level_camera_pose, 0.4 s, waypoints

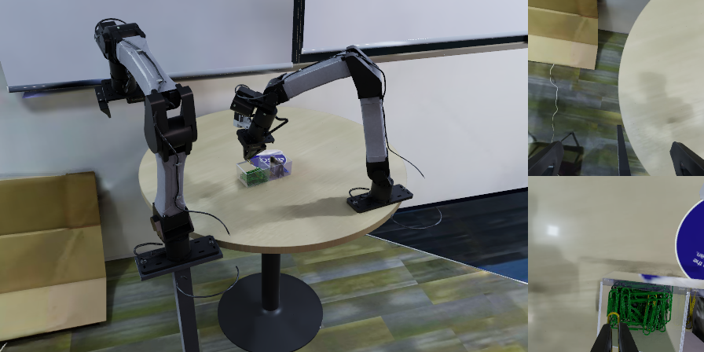R -48 722 1248, -32 92 21, 82 15 56, 8. L -357 514 1131, -17 88 44, 92 -2 39, 92. Camera 815, 0 54 84, 100 0 0
R488680562468592521582515556008 L411629533483588544592498539092

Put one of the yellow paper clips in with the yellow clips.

R493678562482595524578499562000
